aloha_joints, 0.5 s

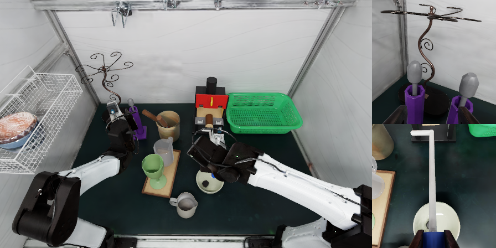R joints 57 84 79 -62 32 55, 251 -75 218, 63 0 -78, -4 -100 -3, 22. L joints -13 87 43 41 -35 -7, 448 301 241, 93 37 -4, 37 -92 8, 54. Camera -78 14 792, 65 1 -76, 1 -100 -1
[-0.231, 1.523, 0.753, 0.715, -0.609, -0.115, 0.58, 0.993, 1.463, 1.380, -1.087, 0.566, 0.952, 0.23]

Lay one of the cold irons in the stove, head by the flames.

[-0.112, 1.598, 0.730, 0.865, -0.518, -0.003, 0.58, 0.991, 1.474, 1.385, -1.110, 0.608, 0.964, 0.00]
